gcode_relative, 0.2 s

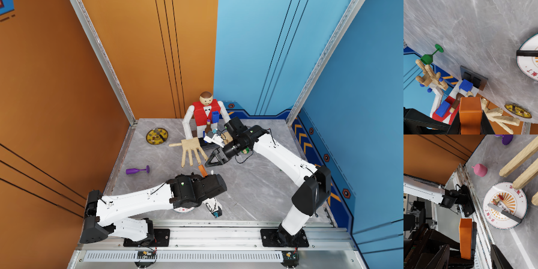R 235 29 265, -28 80 -53, 60 -28 -74, 46. L 171 31 221, 60 -27 -75, -23 84 -49, 18. Camera -123 55 885, 64 1 -77, 0 -100 -1

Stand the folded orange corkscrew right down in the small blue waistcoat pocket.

T1 G91 G1 X-3.5 Y9.0 Z-5.1 A-0.5 B0.2 C0.3 S46.3
T2 G91 G1 X-0.2 Y-0.4 Z0.3 A0.1 B0.0 C-0.2 S0.0
